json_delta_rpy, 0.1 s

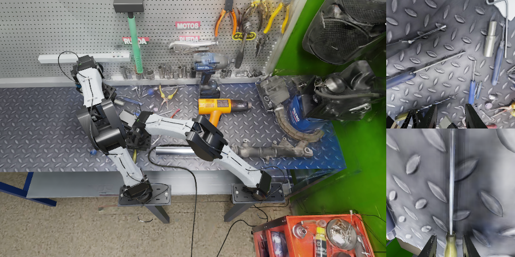R 204 285 21, -6 35 -94, -1 -94 -35, 31. L 349 385 147, 10 5 -99, 92 -39 8, 34. Camera -196 45 949, 47 -2 -88, -2 -100 1

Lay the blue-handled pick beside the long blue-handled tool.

{"right": {"grip": 0.35}, "left": {"grip": 0.37}}
